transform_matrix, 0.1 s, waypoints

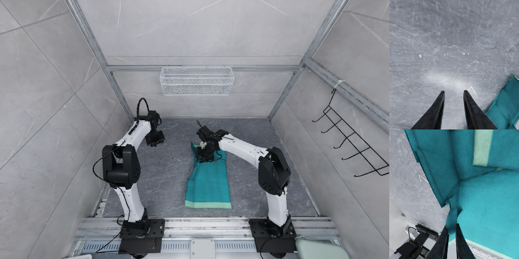R 308 36 91, -5 39 -92, -9 -92 -39, 11. L 413 284 107, 14 -1 -99, 40 -91 7, 33. Camera -47 64 799, 64 0 -77, 0 -100 0
right matrix: 0.995 -0.087 -0.047 0.308 -0.062 -0.917 0.393 0.036 -0.077 -0.388 -0.918 0.091; gripper: 0.011
left matrix: 0.906 0.398 0.142 0.413 0.404 -0.915 -0.014 0.284 0.124 0.070 -0.990 0.107; gripper: 0.033

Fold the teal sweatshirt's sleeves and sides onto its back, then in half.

right matrix: 1.000 -0.025 -0.001 0.321 -0.021 -0.874 0.486 0.043 -0.013 -0.486 -0.874 0.107; gripper: 0.000
left matrix: 0.906 0.402 0.134 0.413 0.407 -0.913 -0.013 0.285 0.117 0.067 -0.991 0.106; gripper: 0.034
